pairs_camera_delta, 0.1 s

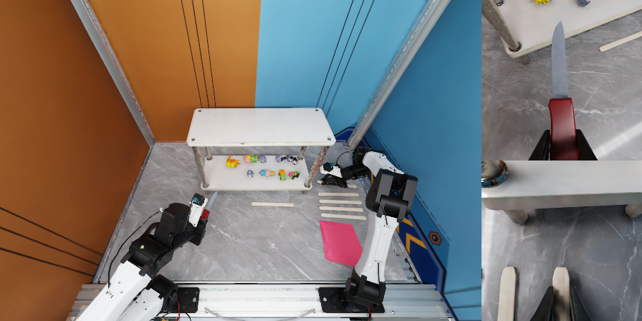R 400 102 920, -66 39 65, 10 -81 59, 17. L -138 214 679, 31 -2 95, 90 33 -28, 26. Camera 797, -1 -64 -77

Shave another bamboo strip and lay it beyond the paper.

R: position x=-6 y=+21 z=+4 rotation rx=-4.3 ry=-1.8 rz=+1.7 grip=+10 | L: position x=+0 y=+0 z=+0 rotation rx=+0.1 ry=-0.1 rz=-0.1 grip=-26
